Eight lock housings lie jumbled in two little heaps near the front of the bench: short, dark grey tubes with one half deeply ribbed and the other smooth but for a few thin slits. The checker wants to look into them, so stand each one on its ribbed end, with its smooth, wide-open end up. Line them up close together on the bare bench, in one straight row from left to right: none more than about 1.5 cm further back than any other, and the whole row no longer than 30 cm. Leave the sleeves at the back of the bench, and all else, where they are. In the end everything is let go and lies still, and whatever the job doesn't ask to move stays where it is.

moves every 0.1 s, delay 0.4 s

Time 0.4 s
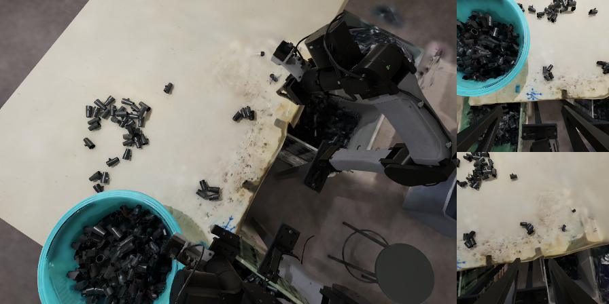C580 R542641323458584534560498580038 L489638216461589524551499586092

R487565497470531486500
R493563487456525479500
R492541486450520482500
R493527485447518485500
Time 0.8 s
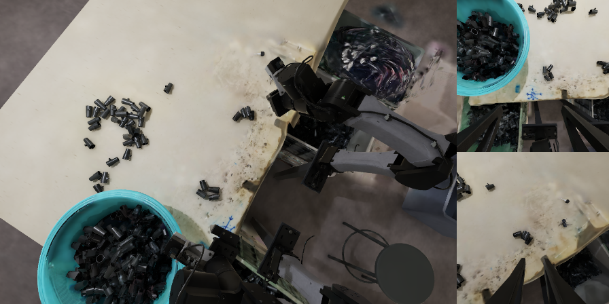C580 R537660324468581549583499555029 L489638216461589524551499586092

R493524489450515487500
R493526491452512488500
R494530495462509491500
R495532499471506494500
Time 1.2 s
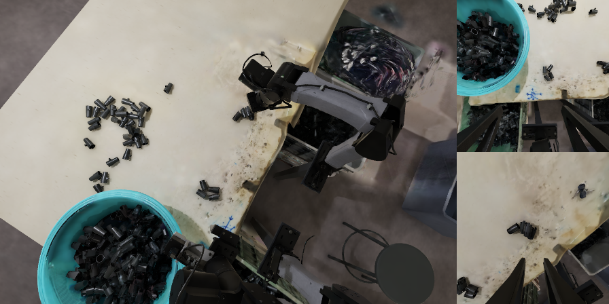C580 R529680327493598519594500534029 L489638216461589524551499586092

R501524495482502495500
R503516494489500496500
R505506490493499496500
R505501491494499497500
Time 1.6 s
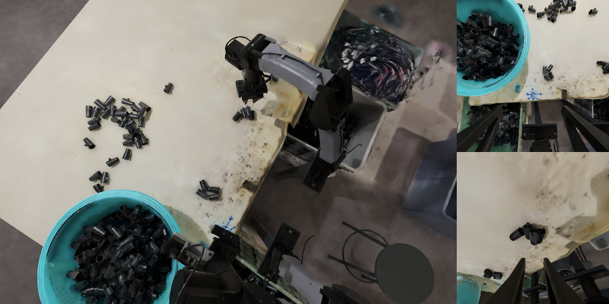C580 R523692333501598482598502520029 L489638216461589524551499586092

R505501490494499497500
R505501491494499497500
R505501491494499497500
R505501491494499497500
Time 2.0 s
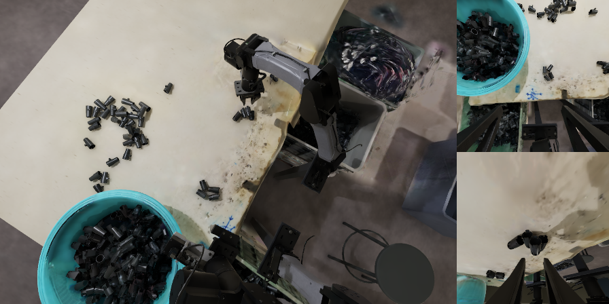C580 R523697334503597475598502518029 L489638216461589524551499586092

R505500491494499497500
R505499492495500497500
R504498494497500498500
R503498496
R501499499
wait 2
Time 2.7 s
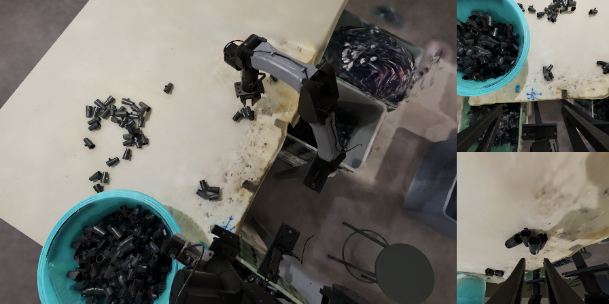C580 R524698333505596471598501518029 L489638216461589524551499586092

hold
hold
R498504500501499502500
R497508500503498503500
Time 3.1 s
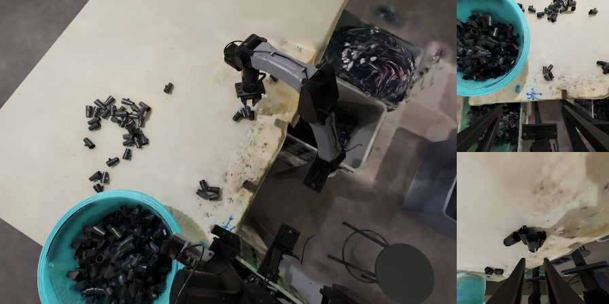C580 R524697332506595470598500518029 L489638216461589524550499586092

R498512499503498503500
R499515498502499502500
R498513500503499503500
R496512501503499503500
R497514500503499503500
R497514500503499502500
R499514498
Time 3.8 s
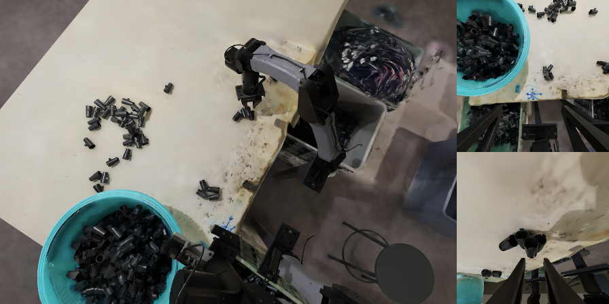C580 R525701331506595469598500519029 L489638216461589524551499586092

R500511498501499501500
R500508498
R498505499
R498505499
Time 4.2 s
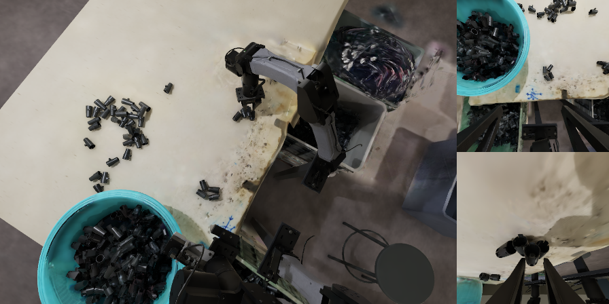C580 R525705331506595470598500519029 L489638216461589524550499586092

R499505499
R499505499
R499505499
R499504499
R498501500
R498499500
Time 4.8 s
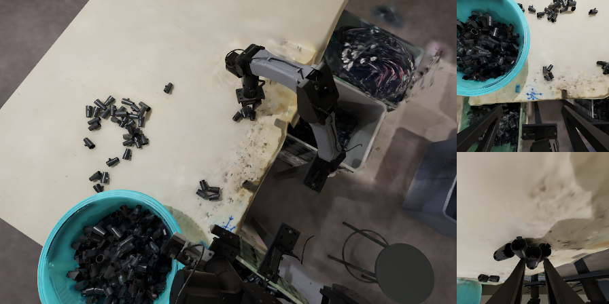C580 R526706331506595469598500519029 L489638216461589524550499586092

R498499500
hold
hold
hold
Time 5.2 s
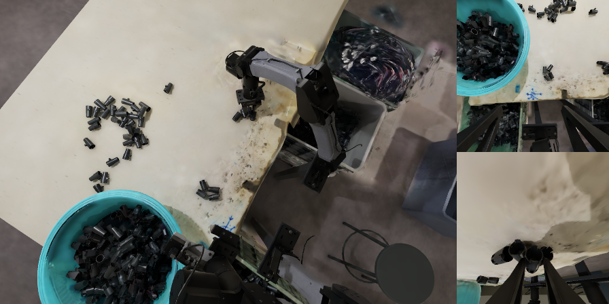C580 R526708330506595470598500520029 L489638216461589524550499586092

hold
R499499500501500500481
R499499500501500500481
R500499500501500500487
R502497501500501500488
R503496501500501499488
R503495501
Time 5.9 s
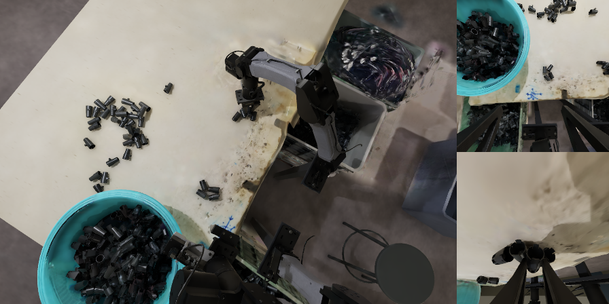C580 R525708330505595470598501520024 L489638216461589524550499586092

R500489508504502500490
R497483514507503500490
R481477523525504505490
R465471531542505510490
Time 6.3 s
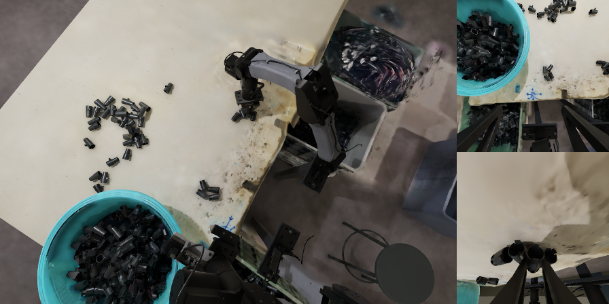C580 R525708330505595470598501521023 L489638216461589524550499586092

R449462519560505516490
R437457508570506520490
R435460495572506523490
R434460492572507527490
R439464487569508529490
R442462483566508532490
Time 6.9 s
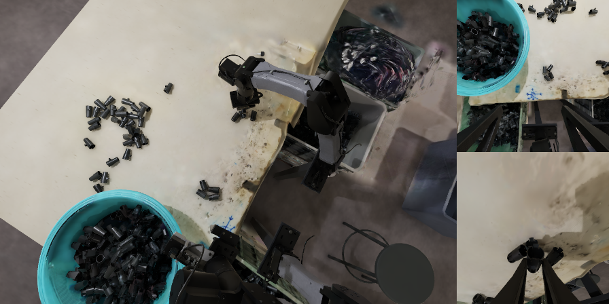C580 R517702330499600506597500523023 L489638216461589524550499586092

R446469479558507531490
R452483476550506527490
R466505480536505516490
R477514484526503509490
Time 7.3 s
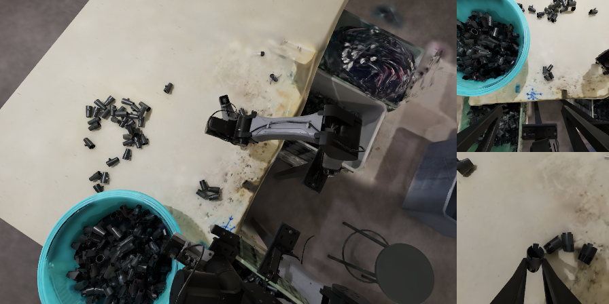C580 R500699315479576561594498534023 L489638216461589524550499586092

R485516492515503505490
R490519497508503503490
R494516501505503502490
R495511503504503502490
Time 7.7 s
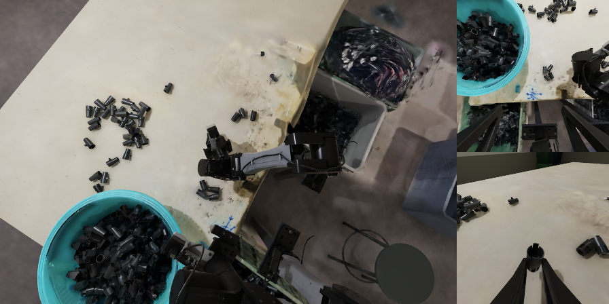C580 R485701303464540584592500539023 L489638216461589524550499586092

R494503503504503504490
R494499503504503504490
R494498503504503504490
R495499503504503503490
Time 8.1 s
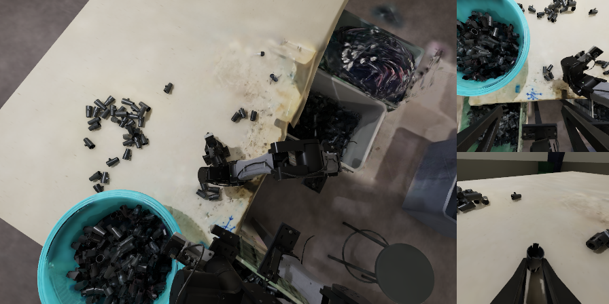C580 R484708301464535586591495541023 L489638216461589524550499586092

R495499503504503503490
R495499503504504503490
R496499503503503503490
R497498502502502503490
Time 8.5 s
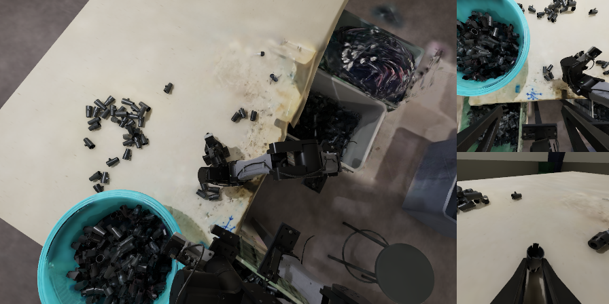C580 R484709301463535586591495541023 L489638216461589524550499586092

R499498501
hold
hold
hold
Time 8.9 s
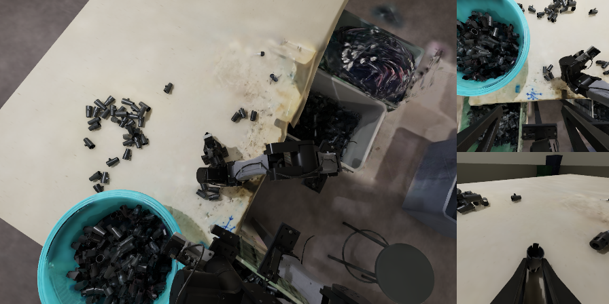C580 R483709301464532588592496539023 L489638216461589524550499586092

hold
R498497499504500503490
R497494499509501507490
R500499499507500504490
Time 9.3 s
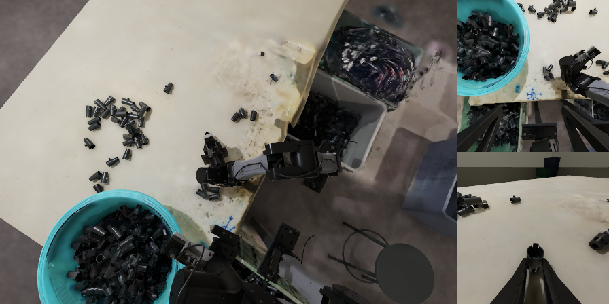C580 R483708302465530589593497538023 L489638216461589524550499586092

R505505499504500499490
R508506500501500497525
R508506501500500496525
R508507501500499496517
R508507500500499496500
